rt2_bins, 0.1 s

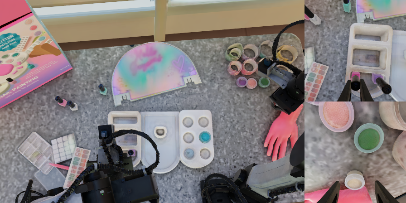R 235 -391 28, -1 0 -100, 62 -79 -1, 54. L 122 90 79, 57 2 -82, 2 -100 -1, 14. Camera 56 -4 815, 25 -2 -97, -9 -100 0

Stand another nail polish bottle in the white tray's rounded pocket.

0 128 128 127 128 128 128 106 128 128 128 128 128 128 233
